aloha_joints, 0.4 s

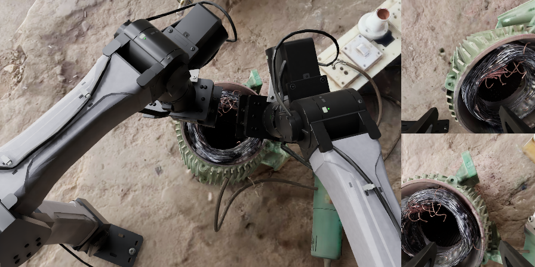R joints 34 91 87 -64 -3 19, 293 -13 187, 26 25 -93, 30 -94 -17, 76. L joints -22 85 82 -77 5 -31, 262 114 184, 13 -13 -98, 15 -98 15, 75. Camera 44 10 815, 28 11 -95, 35 -94 0
[-0.384, 1.480, 1.434, -1.347, 0.085, -0.549, 0.81, 0.601, 1.595, 1.511, -1.112, -0.045, 0.328, 0.82]

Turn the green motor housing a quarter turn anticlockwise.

[-0.391, 1.441, 1.262, -1.180, 0.080, -0.568, 0.81, 0.595, 1.579, 1.338, -0.946, -0.054, 0.305, 0.82]
